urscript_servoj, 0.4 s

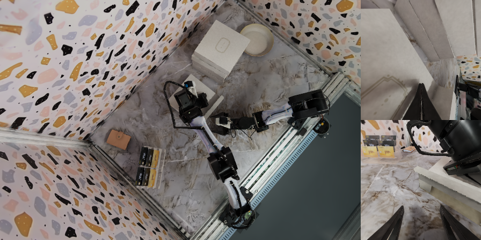R joints 52 119 45 51 15 7, 338 55 40, 76 54 -36, 58 -81 0, 69. L joints -24 143 117 -37 48 -6, 459 -36 57, -3 -80 -60, -49 -51 70, 0. Camera 367 282 1164, 10 -13 -99, -79 -62 0
servoj([0.9068, 2.0755, 0.7915, 0.8871, 0.2537, 0.1203]) # right
rq_move(68) # right
servoj([-0.4129, 2.4970, 2.0378, -0.6542, 0.8306, -0.1010]) # left
rq_move(255) # left

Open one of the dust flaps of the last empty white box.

servoj([0.9094, 2.1567, 0.8789, 0.8705, 0.2778, 0.1233]) # right
rq_move(66) # right
servoj([-0.4177, 2.5035, 2.0362, -0.6526, 0.7875, -0.1056]) # left
